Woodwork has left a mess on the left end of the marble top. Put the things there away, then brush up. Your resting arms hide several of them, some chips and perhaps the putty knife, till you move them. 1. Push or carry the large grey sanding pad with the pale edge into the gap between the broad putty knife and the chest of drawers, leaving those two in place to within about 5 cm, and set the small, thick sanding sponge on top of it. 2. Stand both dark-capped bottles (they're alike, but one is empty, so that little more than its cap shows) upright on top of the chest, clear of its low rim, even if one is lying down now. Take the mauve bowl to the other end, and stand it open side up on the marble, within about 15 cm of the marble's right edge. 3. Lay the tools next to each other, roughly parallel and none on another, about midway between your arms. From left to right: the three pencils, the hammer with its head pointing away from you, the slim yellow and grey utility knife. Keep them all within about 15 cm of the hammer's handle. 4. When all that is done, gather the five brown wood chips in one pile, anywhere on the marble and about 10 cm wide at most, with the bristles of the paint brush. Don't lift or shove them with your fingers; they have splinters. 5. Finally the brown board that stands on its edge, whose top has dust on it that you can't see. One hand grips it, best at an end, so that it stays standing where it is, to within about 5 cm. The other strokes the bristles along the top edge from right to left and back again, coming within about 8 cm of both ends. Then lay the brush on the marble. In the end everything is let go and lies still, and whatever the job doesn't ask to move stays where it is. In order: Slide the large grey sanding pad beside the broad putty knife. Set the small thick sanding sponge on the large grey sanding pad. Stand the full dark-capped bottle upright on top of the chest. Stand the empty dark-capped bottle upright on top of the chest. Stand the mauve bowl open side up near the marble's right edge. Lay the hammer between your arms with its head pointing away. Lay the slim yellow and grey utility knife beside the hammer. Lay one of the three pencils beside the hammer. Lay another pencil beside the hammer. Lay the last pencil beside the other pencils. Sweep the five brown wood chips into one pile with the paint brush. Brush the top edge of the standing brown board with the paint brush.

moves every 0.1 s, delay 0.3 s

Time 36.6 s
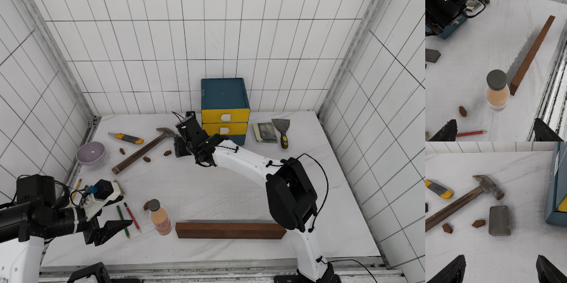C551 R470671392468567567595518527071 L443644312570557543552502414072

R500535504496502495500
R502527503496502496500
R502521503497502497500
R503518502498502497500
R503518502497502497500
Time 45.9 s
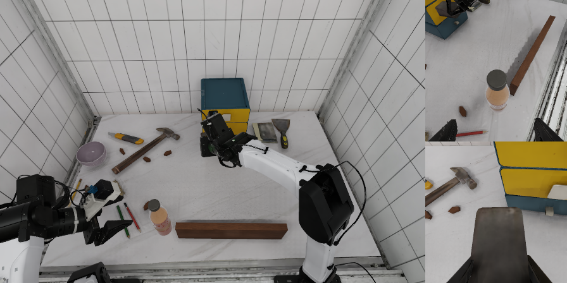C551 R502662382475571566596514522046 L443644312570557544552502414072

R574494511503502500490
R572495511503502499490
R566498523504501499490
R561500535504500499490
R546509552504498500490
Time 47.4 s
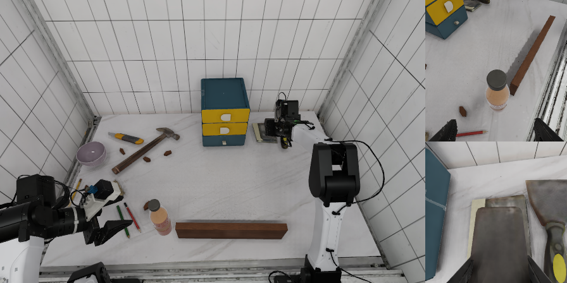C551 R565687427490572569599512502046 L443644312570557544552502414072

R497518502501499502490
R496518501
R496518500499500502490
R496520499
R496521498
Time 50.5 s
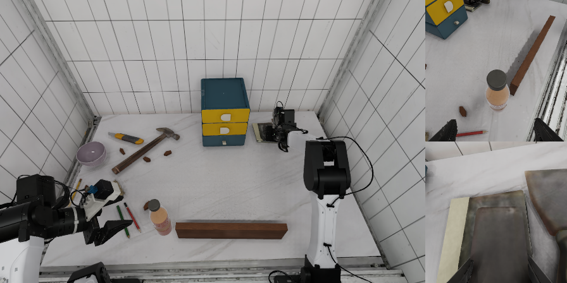C551 R565697429490570570599513501046 L443644312570557544552502414072

R498505497498499501523 L505506504
R499505497498499501521 L508511506
R499505497 L509513509
R499497493 L513518515499497501500
R499490489 L517521520500496501500
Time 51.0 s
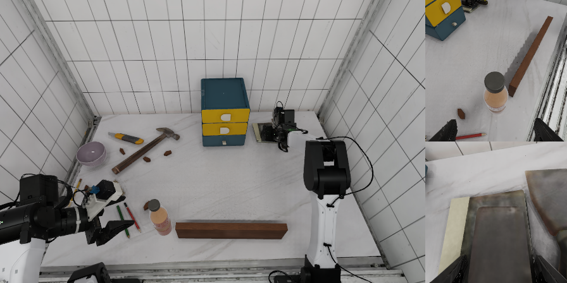C551 R565697429490570570599513502068 L446645312572556542550501413072

R500480486 L517522525500494501500
R500467485 L515519529502492501500
R500459486 L513514530503490500500
R500455488 L512512529504491500500
R500460491 L509507525504492500500
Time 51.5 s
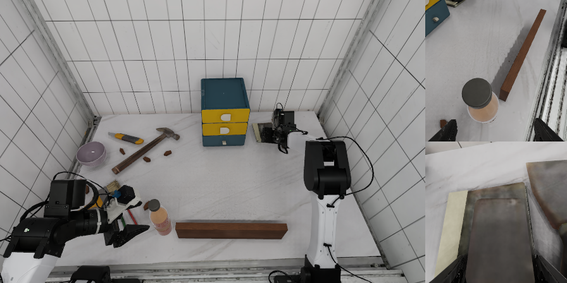C551 R565698426489572569599513501068 L454655313573558535545497411072

R500467491 L506504523504492500500
R500474493 L503501519504493500500
R501477495 L500500515503495500500
R501477496 L499498512503496500460
R501476497 L499498510503497501460
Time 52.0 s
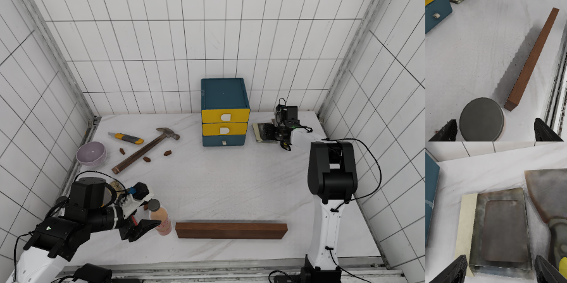C551 R565690424489572568599514502068 L458660318572558538549497413072

R501475498 L499499508502497501460
R501475498 L498499508502497501464
R501475498 L498499508502497501465
R501475499503499500500 L498499508502497501466
R501475499503499500500 L498499508502497501466
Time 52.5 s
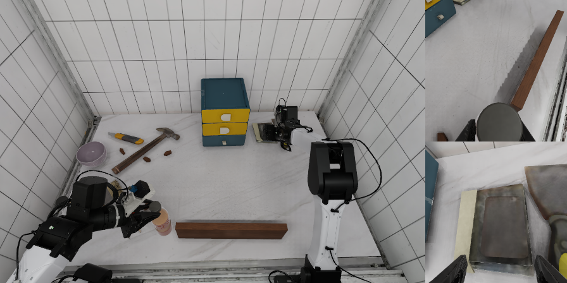C551 R565691423489573567599514501068 L459660319572557540550497413035

R501475499503499500500 L498499508502498501490
R501475499 L498499508502498501490
R501475499503499500500 L498497507504498501490
R501477499503500500500 L497494506504498501490
R501483500 L497494506504498501490
R501491500 L498495506504498501490
R501495500 L498495506504498501490
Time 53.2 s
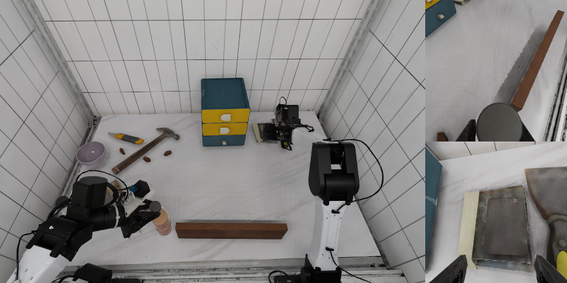C551 R565687423489572568599514502068 L459660319572557540550497414035

R501495500 L498494506504498501490
R501495500 L497494506504498501490
R501495501 L497494506504498501490
R501495501 L498494506504498501490
R501494501 L498494505504498501490
R501495501 L498494506504498501490
R501495501 L497495506504498501490
R501494501 L497495506504498501490
R501494501 L498494505504498501490
R501494501 L498495506504498501490
R501494501 L498495506504498501490
R501494501 L497495506504498501490
R501494501 L498495506504498501490
R501494501 L498495506504498501490
R501494502 L498495506504498501490
R501493502 L497495506504498501490
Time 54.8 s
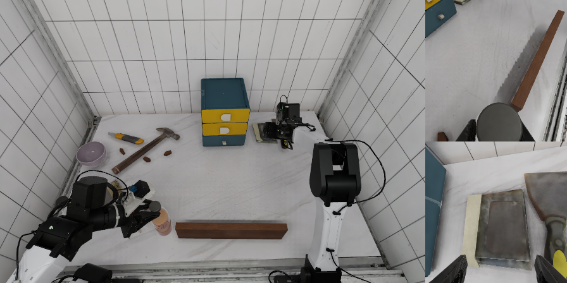C551 R565686423489572568599514502068 L459660319572557540550498414035

R501494502 L498495506504498501490
R501493502 L498495505504498501490
R501493502 L498495506504498501490
R501493502 L498496506503498501490
R501493502 L498496506503498501490
R501493502 L498496506503498501490
R501494502 L498495506504498501490
R501496502 L498495506504498501490
R500498501 L498495506504498501490
L498495506504498501490
L498496506503498501490
L498496506503498501490
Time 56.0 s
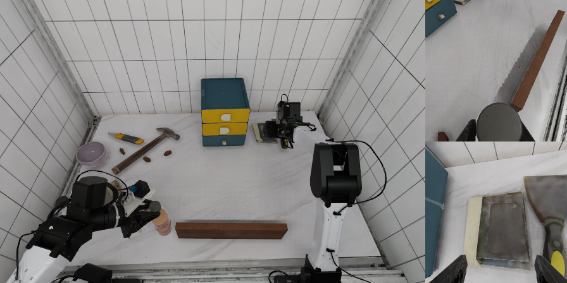C551 R565684423489572569599514502068 L459660319571557540550498414035

L498495506503499501490
L497489505504498502490
L496484504504498502490
L496466503504500502490
L498450501504503501490
R497489499502498500500 L499428499506508500490
R493478497505497500500 L497418495506513499490
R486468487506494501511 L510423507504521498490
R479464477506492502511 L525432520502527497490
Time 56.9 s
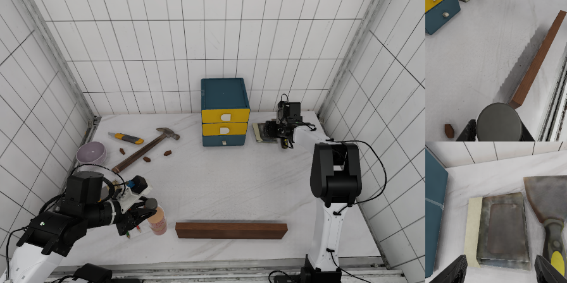C551 R565684423489572569599514502068 L456649320568561541552500415035

R472463461506488504520 L543456539501530496490
R463463451506484506515 L553472551503528495490
R452465444509479508509 L558489554504525495490
R445463444512475509500 L560491551506522493490
R439467444515470510500 L557493546507519492490
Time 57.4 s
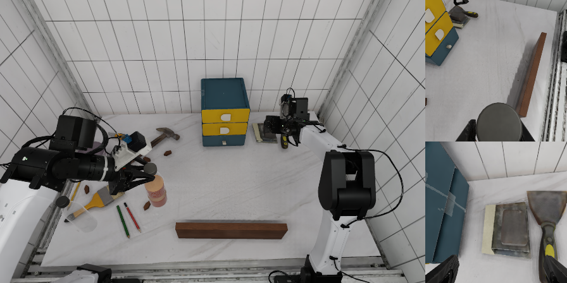C551 R561666413482564574598516509092 L464629336575563523531498405035

R435470445517467511500 L553497541506516492490
R435475443519464511500 L544498530505513492490
R435476440521462511500 L537497522505511492490
R438478435523461511500 L528493513505509492490
R440478431524460511500 L523489509505508492490
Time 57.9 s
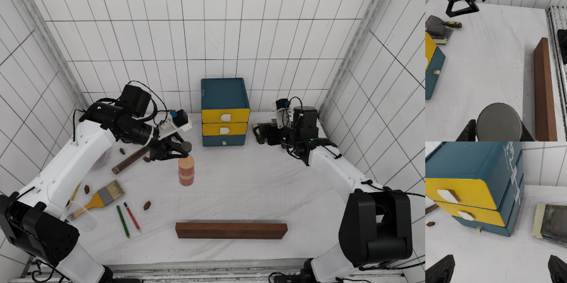C551 R542650390451546574587523543093 L483635355577563506511496401035

R439492431525458510500 L517485504505507492490
R437504433526456510500 L514483502504506492490
R440523452522462508500 L511484500504505492490
R444535469519468507500 L510484499503505492490
R451531489516479505500 L510485499503505492490
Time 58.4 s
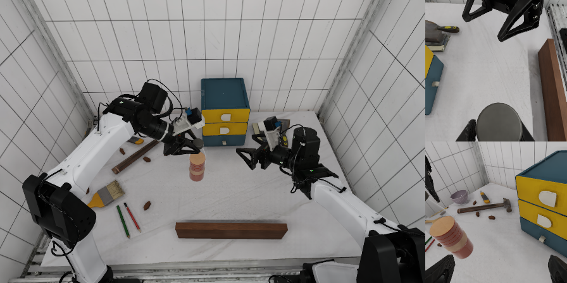C551 R518645362414517547550515585093 L488638360578563504507498400035

R456524497514487505500 L510486499503505493490
R461511501511493504500 L510486499503505493490
R463507504508497503500 L510486499503505493490
R466506509504500502500 L510486499503505493490
R468509511501501501500 L510486499503505493490
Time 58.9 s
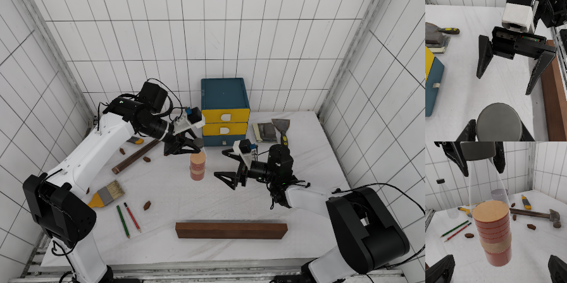C551 R501656357404508526527506596093 L488637360578563504507498400035

R476512511 L509486499503505493490
R481514509497502499500 L508487499502504493490
R489513507497503499500 L506491499502503495490
R493513505497502499500 L505493500501502496490
R496515503496502499500 L504494500501502497490
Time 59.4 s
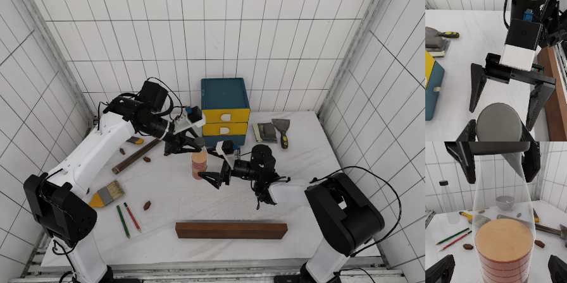C551 R490655359403505524525501597093 L490636359580560503504499400035

R496516502496501499500 L503495500501502497490
R496516502496501499500 L503495500501502497490
R496516501496500499500 L503495499501501497490
R496516501496500499500 L503495499
R496516501496500499500 L503496500
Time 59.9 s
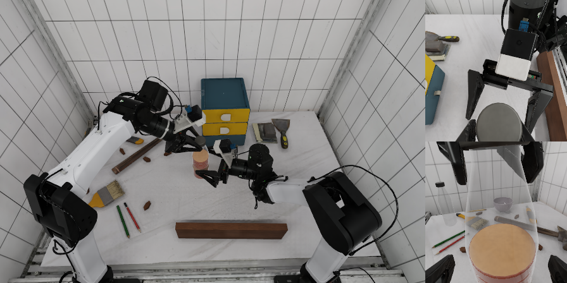C551 R489654360404504526526501597093 L490635360580559502504499400035

R496515501496500499500 L503496499
R496515501496500499500 L502496498
R496513501497500499500 L502497498
R497509500 L502497498
R497509500 L502497498
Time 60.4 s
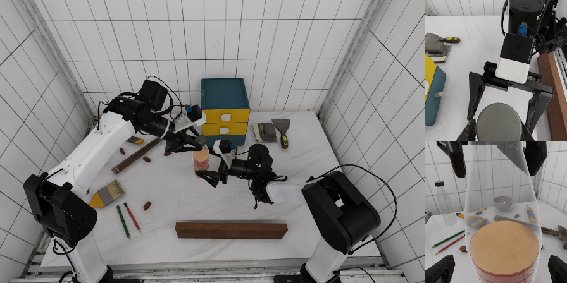C551 R489656360404505526526502597093 L490635360581559503503500400035

R497509500 L502497498
R497509500 L502497498
R497509500 L502497498
R497509500 L502497498
R497507500 L501498498
R499504500 L501499498
L501499498
L501499498
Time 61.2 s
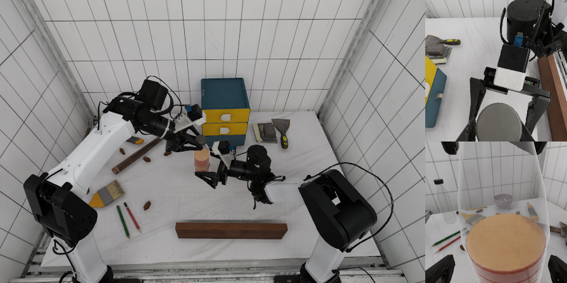C551 R488658360404506526526503597093 L491634360581558503503501400035

L501499498
L501499498
L500499498
L500499498
R500502500500500500460 L500499498
R500502500500500500460
R500502500500500500460
R499500497500499500460
R499500497500499500460
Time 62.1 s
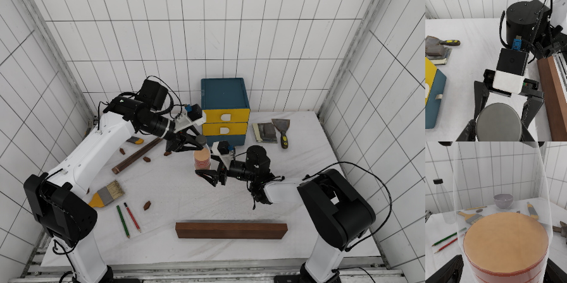C551 R488658361404506528528503596056 L491634359582558502503499400035

R499500497500499500460
R499500496500498500460
R499500496
R499500496
R500500497
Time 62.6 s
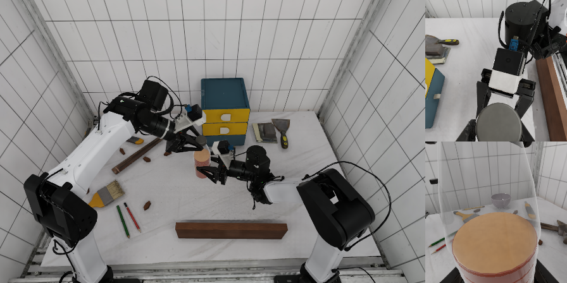C551 R488658361404506528528503596055 L491635360582558502503499400035

R500500497
R500500497
R500499497
R499500497 L500498500501500500526
R500500497 L500498500500500500526
R500500497 L500498500500500500523
R500496497 L498504499498499503500
R500493497 L496508499497499504500
R499492497503499501490 L496510499497498505500
R499491497503499502490 L495510499496498505500
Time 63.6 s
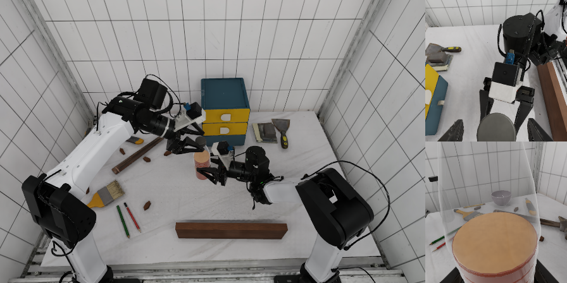C551 R488660361404508527528505596055 L492632360584554503501503400060

R500491497503499502490 L495511499496498506500
R500490498503499502490 L495511499496498506500
R500490498504499502490 L488508500495497506500
R500490498504499502490 L481504501495497506500
R500490499504499502490 L468496501495497506500
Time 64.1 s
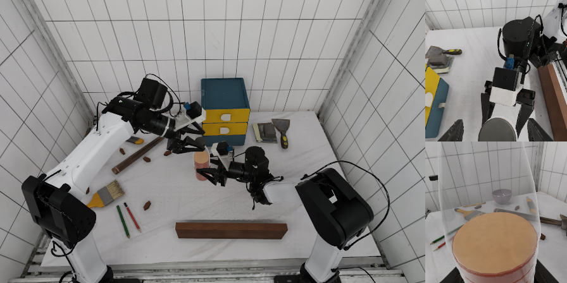C551 R488661361404509527528506596055 L492631360585553503501504400060

R500490499504499502490 L458490500495497506500
R503484501505500502490 L441491501492489510500
R505478503505501502490 L431496499489482513500
R510464507506504502490 L420511500483471516500
R515448510507507502490 L412519501481463518500
R520424519509511503490 L407524499479456518500
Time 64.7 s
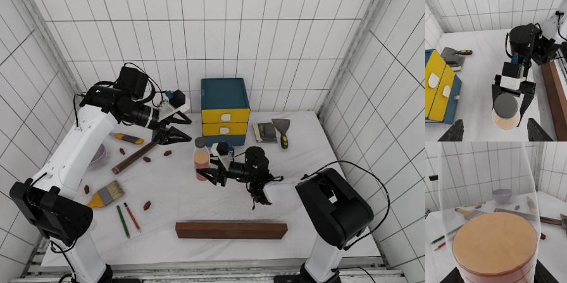C551 R488662361404511527528508596055 L475621363583554513512506401060

R525406530511516504490 L405528499477452517500
R525404545511520504490 L404531494476449515500
R524413553508523503490 L404531489476447514500
R519431564505525501490 L404530479476445512500
R516445572503527501490 L405528473478444510500
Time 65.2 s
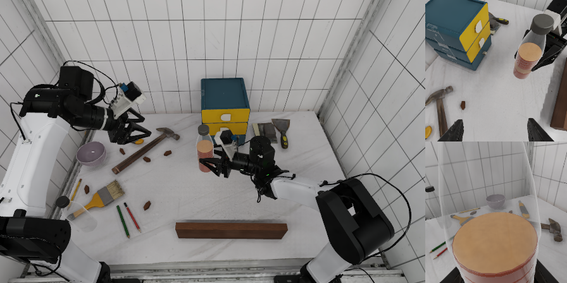C551 R493639369408507539540503592055 L442620363561566545560499420060

R516452579503528501490 L408528464479443508500
R519457581502530501490 L410528458480442506500
R525454580503532502490 L416527453481443505500
R528445579506533504490 L420526449482443504500
R531444580509533505490 L432525449484448503500
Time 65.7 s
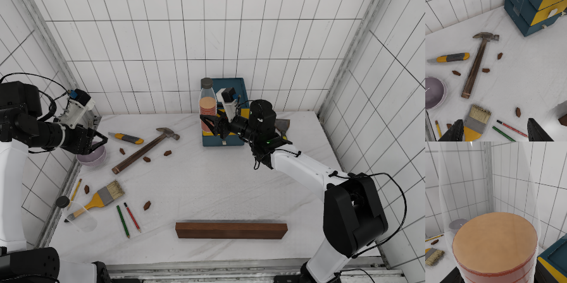C551 R494623396423508564564502577055 L410623352520575563597496474060

R532448581509533505490 L441524449484453502500
R529469578508530505490 L454523454486461502500
R526488575507527505490 L462522459486467501500
R522506560504521503490 L471522466486474500500
R519514548502517502490 L476519472487479500500
